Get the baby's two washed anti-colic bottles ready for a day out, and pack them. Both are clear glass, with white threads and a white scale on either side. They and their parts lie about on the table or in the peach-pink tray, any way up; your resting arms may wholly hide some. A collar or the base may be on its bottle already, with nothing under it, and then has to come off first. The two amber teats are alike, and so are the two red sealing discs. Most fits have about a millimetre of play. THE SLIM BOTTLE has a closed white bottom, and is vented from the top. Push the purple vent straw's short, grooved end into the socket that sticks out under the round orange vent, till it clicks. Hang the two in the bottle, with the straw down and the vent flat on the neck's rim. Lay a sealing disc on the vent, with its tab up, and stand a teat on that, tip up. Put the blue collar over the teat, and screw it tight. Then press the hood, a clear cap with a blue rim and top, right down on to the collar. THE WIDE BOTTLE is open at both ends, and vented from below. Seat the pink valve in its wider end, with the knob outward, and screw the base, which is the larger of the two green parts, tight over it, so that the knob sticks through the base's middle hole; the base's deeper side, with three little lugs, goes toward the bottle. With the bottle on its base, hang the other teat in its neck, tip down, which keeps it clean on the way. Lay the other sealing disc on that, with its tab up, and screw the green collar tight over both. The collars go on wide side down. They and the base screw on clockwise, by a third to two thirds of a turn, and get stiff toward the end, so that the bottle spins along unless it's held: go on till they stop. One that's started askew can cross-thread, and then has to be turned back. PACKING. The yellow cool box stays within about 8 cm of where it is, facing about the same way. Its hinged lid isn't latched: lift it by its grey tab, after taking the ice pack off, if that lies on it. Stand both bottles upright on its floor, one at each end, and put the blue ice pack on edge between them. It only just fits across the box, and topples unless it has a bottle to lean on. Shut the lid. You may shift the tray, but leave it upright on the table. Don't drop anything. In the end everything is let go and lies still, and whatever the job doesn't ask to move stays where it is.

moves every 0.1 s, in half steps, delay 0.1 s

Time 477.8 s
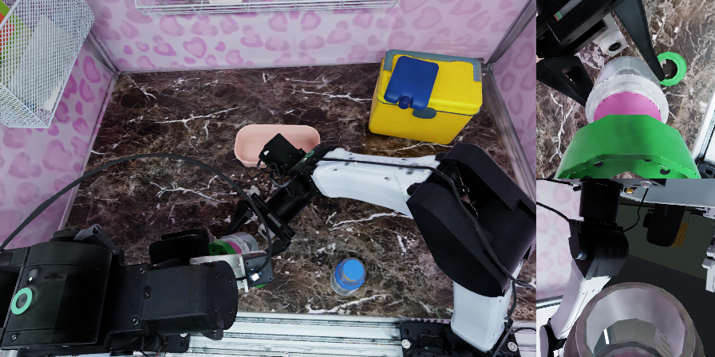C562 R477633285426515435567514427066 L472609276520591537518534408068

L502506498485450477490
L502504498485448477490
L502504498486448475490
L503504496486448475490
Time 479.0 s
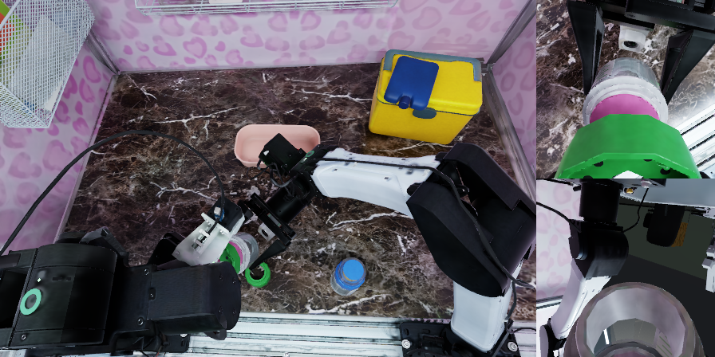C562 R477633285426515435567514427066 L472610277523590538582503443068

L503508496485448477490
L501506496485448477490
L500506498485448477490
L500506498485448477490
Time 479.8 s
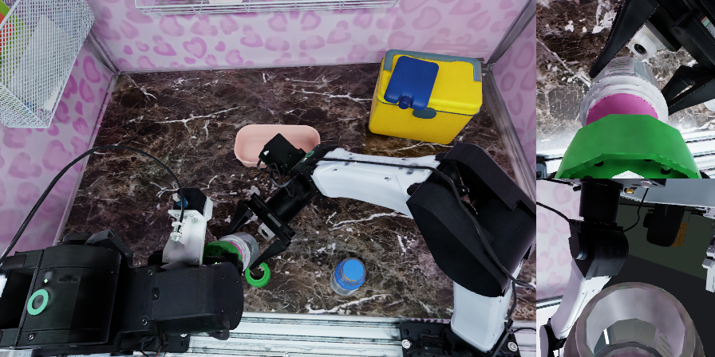C562 R477633285426515435567514427066 L472611277525588540597477490068

L498506498488462486490
L499506496489472490490
L499506496491478492490
L497506495494486497490
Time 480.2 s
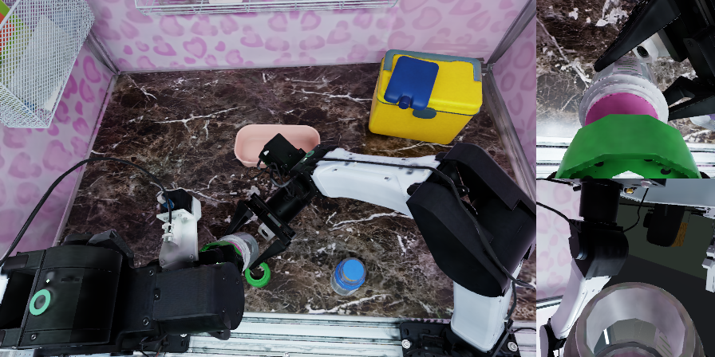C562 R477633285426515435567514427066 L472611277525588540595469508068

L497506495496492499490
L497506495
L496506497
L496504497
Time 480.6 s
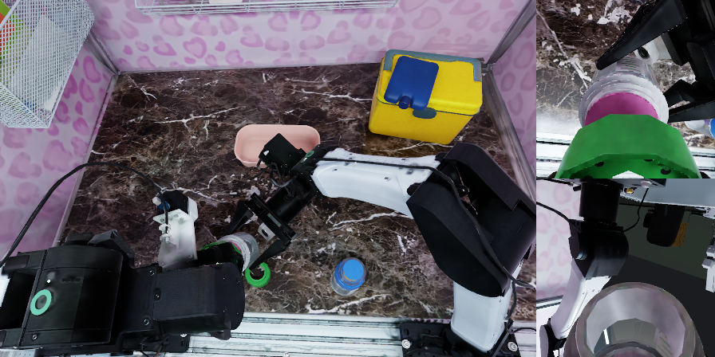C562 R477633285426515435567514427066 L472611277525588540594467513068

L496504497
L496504497
L496504497
L496504497
L496504497
L496504497
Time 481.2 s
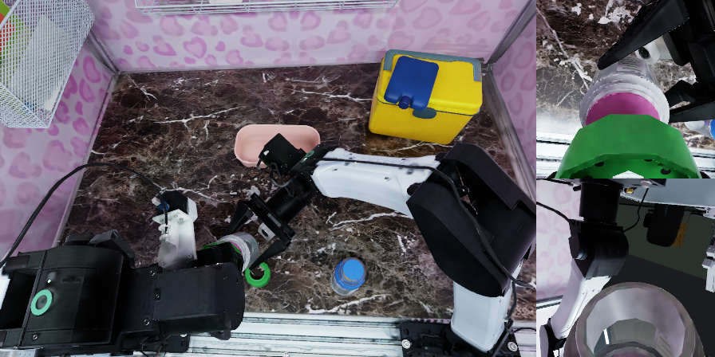C562 R477633285426515435567514427066 L472612277525588540594467514068

L498502500
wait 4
L501504504
L501508506
L500512510500502502490
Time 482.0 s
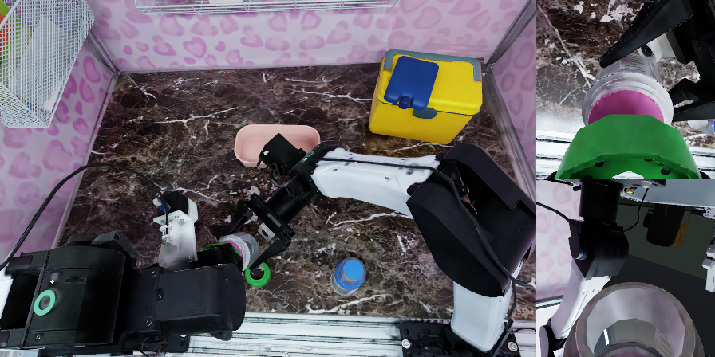C562 R477633286426515435567514427066 L472612276524589540594469513068

L502508511
L506506511
L509506509
L509504508
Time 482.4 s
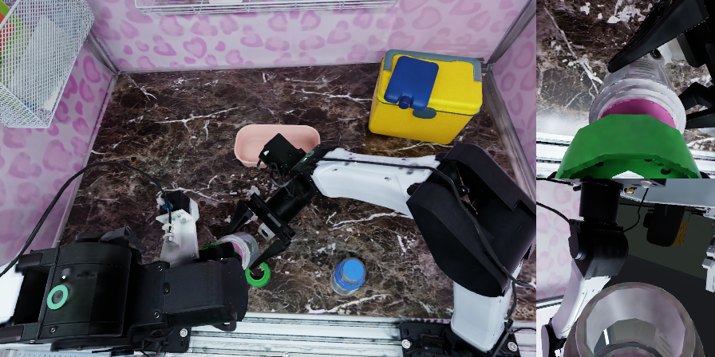C562 R477633286426515435567514427066 L471614277521590539595471514068

L509498506
L507494505
L507496505
L507496505
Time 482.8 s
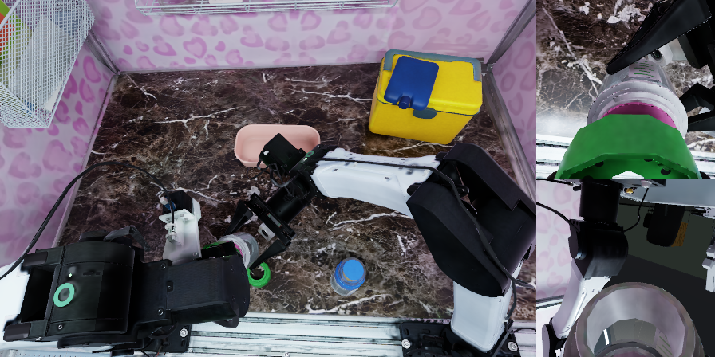C562 R477633286426515435567514427066 L472615278521590539595472513068

L505496505
L504496503
L502496502
hold
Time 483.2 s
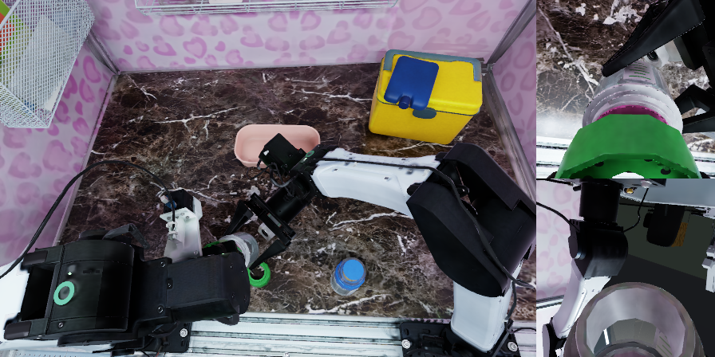C562 R477633286426515435567514427066 L472615278523589539595470513068

hold
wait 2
L502502502
L501504506
L501504506
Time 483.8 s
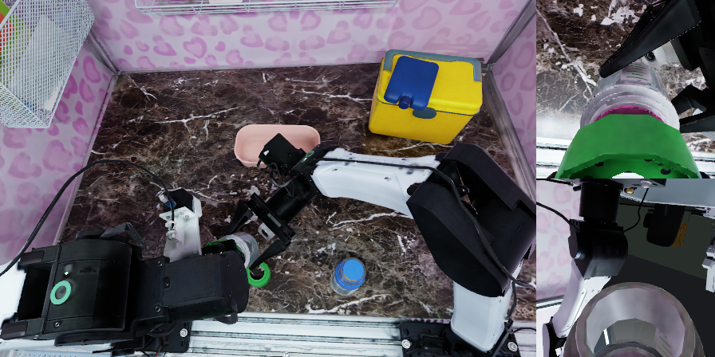C562 R477633286426515435567514427066 L472615279524589539594469513068

L502504502
hold
hold
hold
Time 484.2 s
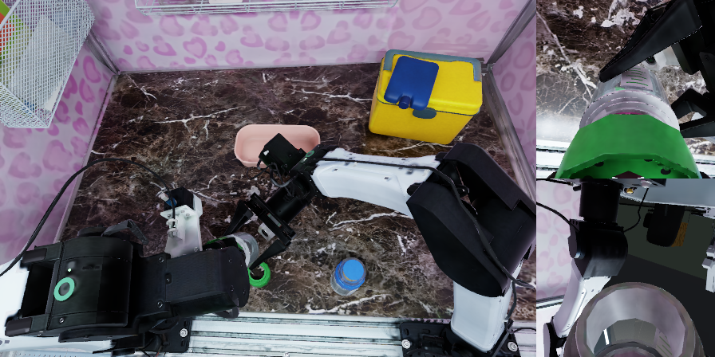C562 R477633286426515435567514427066 L472615279523589539594469513068

hold
L502506502
L503512505
L503512505
L503510505
L505510507
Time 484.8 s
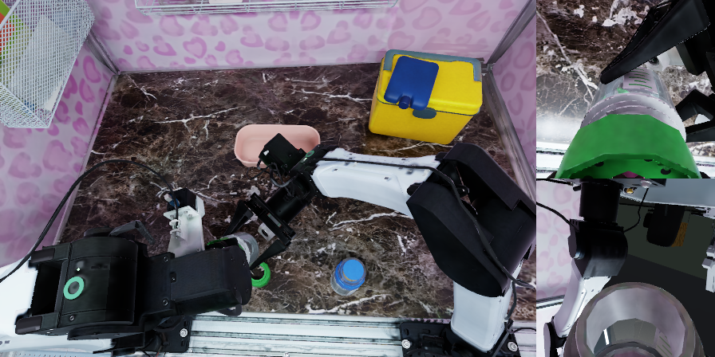C562 R477633286426515435567514427066 L473617280523589539595470513068

L505508507
L505508507
L505510505
L505510505
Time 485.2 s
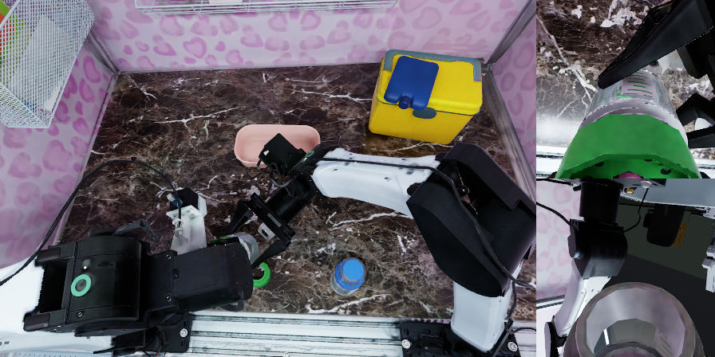C562 R477633286426515435567514427066 L473619280523589539594470513068

L505512505
L505514505
L500500500
L500500500500500500490
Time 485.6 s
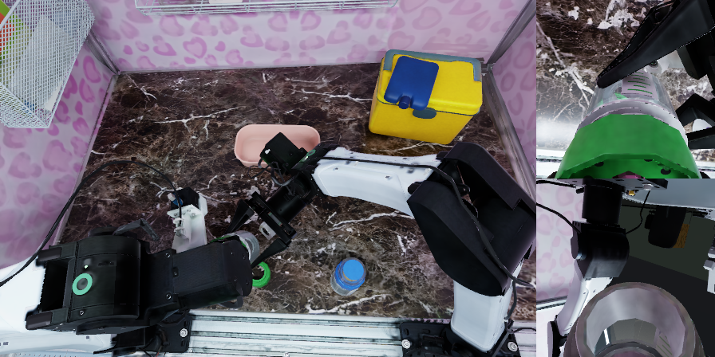C562 R477633286425516435567514427066 L473619281524588540594468513068

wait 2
L500500502
L502500502
L501500504500498502490
L501500504
L501500504
L503500505
L501500504
L501500504
L501500504
L501500504
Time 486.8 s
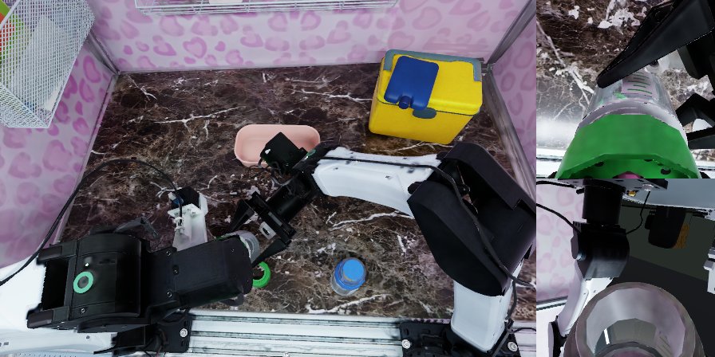C562 R477633286425516435567514427066 L473619281524589539594469513068

hold
hold
L500500502507522509490
L500500502511542520490
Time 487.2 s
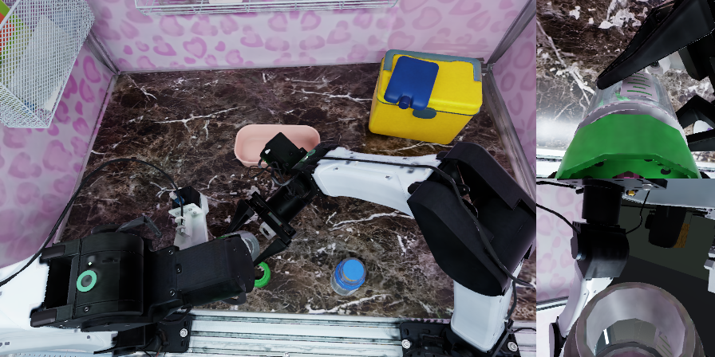C562 R477633286425516435567514427066 L473619281524589539594469513068

L502502502516560527490
L502502500517570531490
L500502500519576533490
L500504500521578536490
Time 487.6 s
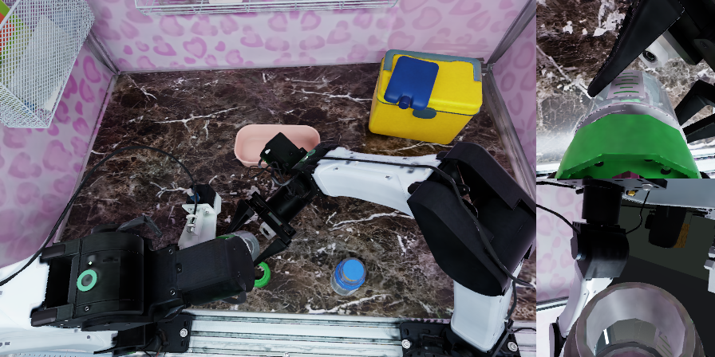C562 R477633286425516435567514427066 L473619282523590538597481486068

L502504500521580536490
R501504504 L500504500519580535490
R501504504 L498506500521580536490
R501504504 L498506500521580536490
